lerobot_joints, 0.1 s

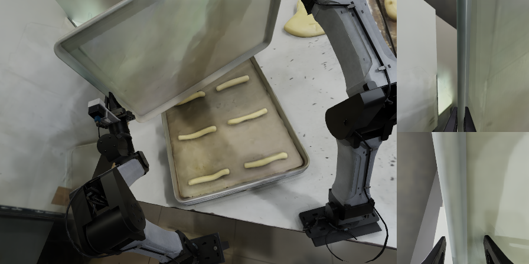R joints -1 118 139 -15 -17 92, 590 -190 522, 96 28 9, 8 3 -100, 48. L joints 14 102 46 79 11 -3, 476 316 307, 93 3 38, 5 -100 -3, 8. Camera 1 22 732, 50 10 -86, -22 -95 -24
{"right_j1.pos": -1.1, "right_j2.pos": 118.3, "right_j3.pos": 138.7, "right_j4.pos": -15.1, "right_j5.pos": -17.4, "right_j6.pos": 91.6, "right_grip.pos": 51, "left_j1.pos": 14.3, "left_j2.pos": 102.1, "left_j3.pos": 45.7, "left_j4.pos": 78.8, "left_j5.pos": 11.4, "left_j6.pos": -2.8, "left_grip.pos": 9}

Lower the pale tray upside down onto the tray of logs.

{"right_j1.pos": -0.5, "right_j2.pos": 119.5, "right_j3.pos": 139.8, "right_j4.pos": -14.0, "right_j5.pos": -16.2, "right_j6.pos": 92.0, "right_grip.pos": 43, "left_j1.pos": 14.3, "left_j2.pos": 102.1, "left_j3.pos": 45.7, "left_j4.pos": 78.8, "left_j5.pos": 11.4, "left_j6.pos": -2.8, "left_grip.pos": 0}
